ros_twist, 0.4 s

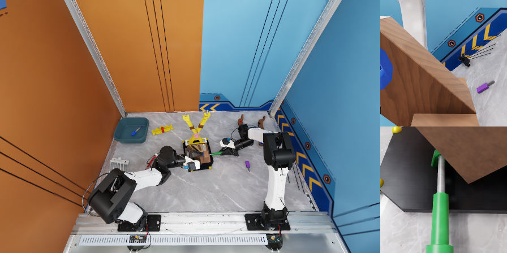R 366 -133 31, -11 82 -57, 99 14 0, 20. L 236 -12 213, 13 -99 0, -70 -9 -71, 33. Camera -129 51 876, 64 1 -76, 0 -100 -1

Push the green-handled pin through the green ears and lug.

right_twist: {linear: {x: -0.004, y: 0.026, z: -0.001}, angular: {x: 0.00, y: 0.00, z: 0.00}}
right_gripper: {position: 0.000}
left_twist: {linear: {x: 0.000, y: 0.001, z: 0.014}, angular: {x: -0.02, y: -0.01, z: -0.02}}
left_gripper: {position: 0.000}
